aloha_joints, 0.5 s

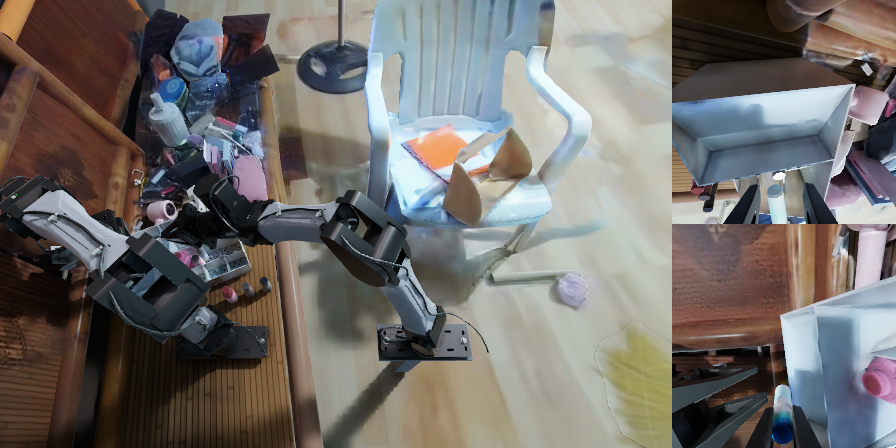R joints 63 119 85 11 -27 77, 194 335 175, -4 94 -35, 3 -35 -94, 13. L joints 57 77 72 -78 14 -57, 160 409 185, 25 -4 -97, 89 40 21, 31. Camera -170 -28 856, 50 0 -87, 0 -100 0
[0.996, 1.349, 1.262, -1.369, 0.242, -0.988, 0.34, 1.105, 2.082, 1.483, 0.198, -0.476, 1.351, 0.15]

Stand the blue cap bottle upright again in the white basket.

[0.996, 1.349, 1.262, -1.369, 0.242, -0.988, 0.35, 1.107, 2.059, 1.713, -0.373, -0.337, 1.071, 0.10]
